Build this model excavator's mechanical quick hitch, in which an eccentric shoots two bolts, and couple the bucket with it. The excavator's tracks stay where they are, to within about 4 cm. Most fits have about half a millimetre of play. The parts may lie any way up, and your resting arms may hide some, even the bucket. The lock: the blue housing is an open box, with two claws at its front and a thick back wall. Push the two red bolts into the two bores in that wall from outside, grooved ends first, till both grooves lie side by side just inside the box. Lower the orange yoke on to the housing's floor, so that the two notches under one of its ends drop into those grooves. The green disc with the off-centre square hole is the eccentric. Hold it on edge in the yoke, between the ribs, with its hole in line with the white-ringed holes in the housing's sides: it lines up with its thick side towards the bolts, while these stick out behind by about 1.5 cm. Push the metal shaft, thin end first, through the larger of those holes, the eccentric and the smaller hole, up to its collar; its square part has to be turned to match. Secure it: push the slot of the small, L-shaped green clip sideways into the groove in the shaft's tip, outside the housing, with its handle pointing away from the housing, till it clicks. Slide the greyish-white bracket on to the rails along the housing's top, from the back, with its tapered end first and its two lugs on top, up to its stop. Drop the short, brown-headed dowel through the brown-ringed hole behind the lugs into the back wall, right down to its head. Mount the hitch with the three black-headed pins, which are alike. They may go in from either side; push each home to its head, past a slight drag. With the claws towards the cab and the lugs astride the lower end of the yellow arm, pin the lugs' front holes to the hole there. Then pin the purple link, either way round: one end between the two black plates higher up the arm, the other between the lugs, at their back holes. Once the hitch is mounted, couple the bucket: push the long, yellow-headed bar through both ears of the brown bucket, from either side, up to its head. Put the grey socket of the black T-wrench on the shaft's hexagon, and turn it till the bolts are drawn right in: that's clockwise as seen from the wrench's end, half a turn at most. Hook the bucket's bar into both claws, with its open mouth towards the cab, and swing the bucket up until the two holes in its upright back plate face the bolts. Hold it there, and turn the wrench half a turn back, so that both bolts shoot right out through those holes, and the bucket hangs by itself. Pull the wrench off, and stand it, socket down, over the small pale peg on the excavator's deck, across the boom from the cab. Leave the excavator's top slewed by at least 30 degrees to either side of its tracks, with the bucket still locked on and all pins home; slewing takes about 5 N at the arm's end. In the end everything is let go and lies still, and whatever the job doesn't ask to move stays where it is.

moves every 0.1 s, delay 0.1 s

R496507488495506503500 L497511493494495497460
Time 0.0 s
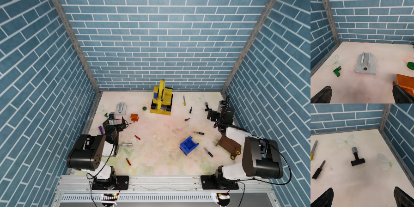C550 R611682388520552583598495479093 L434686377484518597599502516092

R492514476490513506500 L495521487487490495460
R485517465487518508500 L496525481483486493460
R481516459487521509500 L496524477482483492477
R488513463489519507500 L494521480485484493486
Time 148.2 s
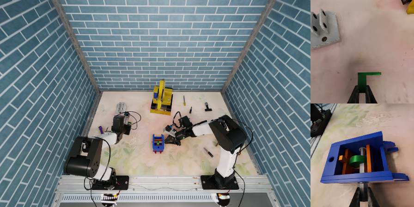C550 R518709343418553481497531595013 L452705374510570570596512474011

R503505500499502497490 L535493493506531502490
R503505500499502497490 L535494491505532502490
R503505500499502497490 L535494490505532502490
R503505500499502497490 L535495489504532502490
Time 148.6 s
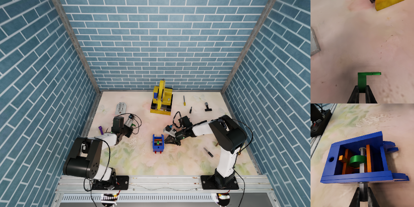C550 R518709343418553481497531595013 L459705371527570566585514449011

R503505500499502497490 L534497488504532502490
R503505500499502497490 L534498487503532502490
R503505500499502497490 L534498488503531501490
R503505500499502497490 L535498489502531501490
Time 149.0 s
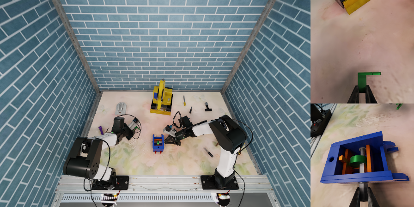C550 R518709343418553481497531595013 L466707366542571557568517428011

R503505500499502497490 L535497489502531501490
R503505500499502497490 L534497488502531501490
R503505500499502497490 L533497487502531501490
R503505500499502497490 L533498486501530501490
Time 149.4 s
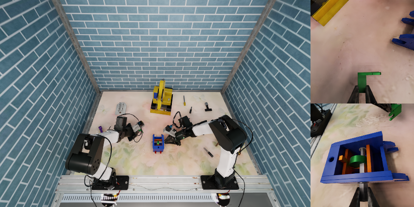C550 R518709343418553481497531595013 L474707363553573543546518413011

R503505500499502497490 L533497486501530500490
R503505500499502497490 L533497486501529500490
R503505500499502497490 L532496487501526500490
R503505500499502497490 L529496488501523499490
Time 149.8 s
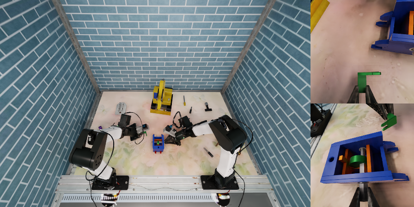C550 R518709343418553481497531595013 L482708360560574529521520404011

R503505500499502497490 L525496490500519499490
R503505500499502497490 L521496491500514498490
R503505500499502497490 L518496491500511498490
R503505500499502497490 L517496491500508497490
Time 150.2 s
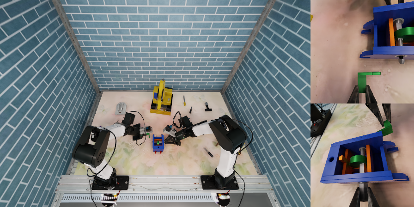C550 R518709343418553481497531595013 L487708357563575519506520402011

R503505500499502497490 L517496493500507497490
R503505500499502497490 L516496494500506497490
R503505500499502497490 L515497494500505497490
R503505500499502497490 L512497496500503497490
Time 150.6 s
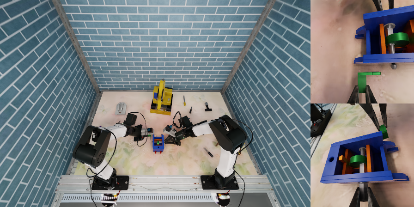C550 R518709343418553481497531595013 L490708355563576517501520402011

R503505500499502497490 L510497497500503497490
R503505500499502497490 L508497498500502497490
R503505500499502497490 L507497498499502497490
R503505500499502497490 L507497498499502497490
R503505500499502497490 L507497498499502497490
R503505500499502497490 L507497498500502497490
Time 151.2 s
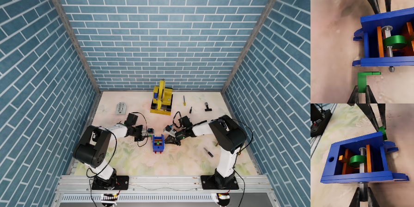C550 R518709343418553481497531595013 L491708354564575516500520402011

R503505500499502497490 L506497499500501497490
R503505500499501497490 L504498500
R503505500499502497490 L502499501
R503505500499502497490
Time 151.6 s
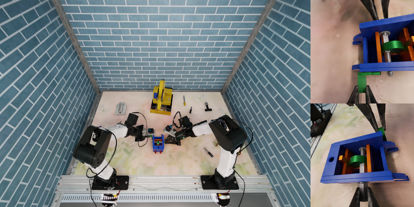C550 R518709343418553481497531595013 L492707354566574515499520402011

R503505500499502497490
R503505500499502497490
R503505500499502497490
R502505499499501497490 L500501499500500501490
R500505498499501497490 L501500498500499502490
R500505498499501497490 L502500496501499503490
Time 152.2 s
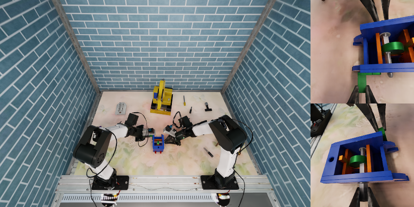C550 R518709343418553481497531595013 L493707354566573515500520402011

R500505498499501497490 L502499495501499503490
R501505500499502497490 L502499493502499503490
R501505500499502497490 L502497492
R501505500499502497490 L502496491
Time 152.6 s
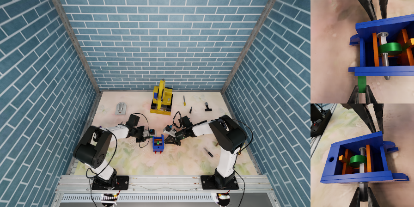C550 R518709343418553481497531595013 L493708352564575514500519402011

R501505500499502497490 L502495492
R501505500499502497490 L502496491
R501505500499502497490 L502497489
R501505500499502497490 L502498486499501499490
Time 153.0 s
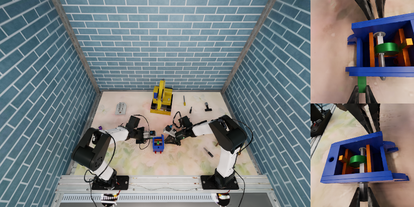C550 R518709343418553481497531595013 L493708351563576517501522402011

R501505500499502497490 L502500483497502500490
R501505500499502497490 L502500483496503500490
R501505500499502497490 L501502480494503500490
R501505500499502497490 L501504477493504500490
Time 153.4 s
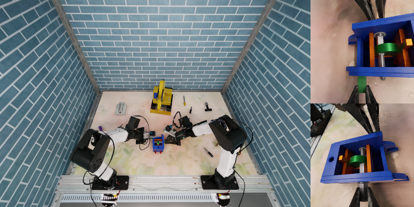C550 R518709343418553481497531595013 L493708351563575519502523403011

R501505500499502497490 L501504477493504500490
R501505500499502497490 L502504477493504500490
R501505500499502497490 L502504476492504500490
R501505500499502497490 L501504476492504500490
R501505500499502497490 L502504476493504500490
R501505500499502497490 L501504476493504500490
R501505500499502497490 L501504476493504500490
